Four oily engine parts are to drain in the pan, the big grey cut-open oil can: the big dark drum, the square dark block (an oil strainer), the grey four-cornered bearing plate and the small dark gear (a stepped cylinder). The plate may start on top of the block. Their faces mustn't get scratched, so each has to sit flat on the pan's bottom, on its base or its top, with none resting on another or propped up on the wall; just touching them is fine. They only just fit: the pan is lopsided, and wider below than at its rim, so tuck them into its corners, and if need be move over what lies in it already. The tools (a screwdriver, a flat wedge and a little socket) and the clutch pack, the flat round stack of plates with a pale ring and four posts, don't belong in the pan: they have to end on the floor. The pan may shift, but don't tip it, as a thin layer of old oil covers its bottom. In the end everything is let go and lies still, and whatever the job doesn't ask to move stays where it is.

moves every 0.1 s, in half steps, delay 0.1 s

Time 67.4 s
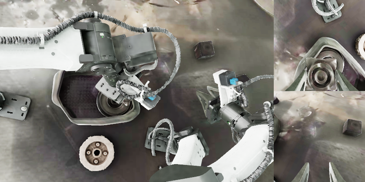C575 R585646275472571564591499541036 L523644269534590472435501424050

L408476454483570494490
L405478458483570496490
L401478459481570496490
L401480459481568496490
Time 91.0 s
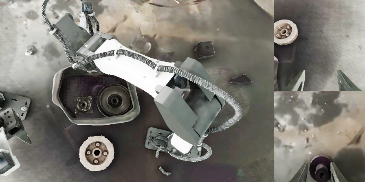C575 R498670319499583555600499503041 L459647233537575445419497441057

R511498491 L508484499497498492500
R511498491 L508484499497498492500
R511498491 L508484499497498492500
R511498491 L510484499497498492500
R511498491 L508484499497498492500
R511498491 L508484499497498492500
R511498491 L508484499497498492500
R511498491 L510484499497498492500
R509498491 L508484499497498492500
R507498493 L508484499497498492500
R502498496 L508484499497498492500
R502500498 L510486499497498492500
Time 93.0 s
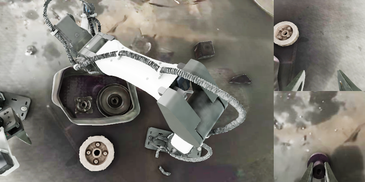C575 R500669317501585553600497504020 L459647233538574444419498441057

R486412498500484502481 L506490499
R472398497505468508490 L506490499
R457400493507454509490 L506490501
R448412484507446509490 L506490501
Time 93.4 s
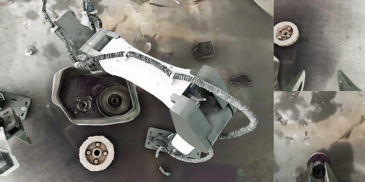C575 R500660315496586551599497513020 L459647233539574444419498441057

R445426480505442506490 L506490499
R445432478505440506490 L506490499
R445430474505438506490 L506490499
R443422474505438508490 L506490499
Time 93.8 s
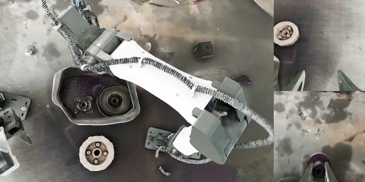C575 R496653310484587547593497537020 L459647233539574444419498441057

R442416470507438509490 L506490499
R440412466507436511490 L506490499
R443412458507436513490 L504492500
R446414452508436515490 L504492500
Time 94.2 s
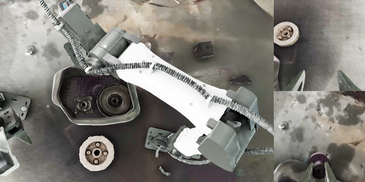C575 R492647304473588539579497561020 L459646233539573444419498441057

R452422445508436515490 L504492500
R455428441506434515490 L504494502
R461440436506434515490 L502494502
R466452431506434513490 L502494502
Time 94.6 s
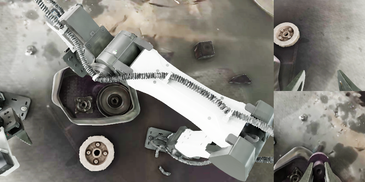C575 R490640294460587529557499582020 L460646233540573444419498441057

R472464427504434514490 L502494500
R477476420503434512490 L502494500
R479490422501436510490 L502494500
R480494426501442512490 L502494500
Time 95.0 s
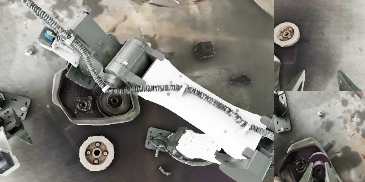C575 R490639285454587518535499594020 L460646233540573444419498441057

R478492446501454512490 L502494500
R476496460502468514490 L500494500
R473498471502480516490 L500494500
R473500477502486516490 L500494500
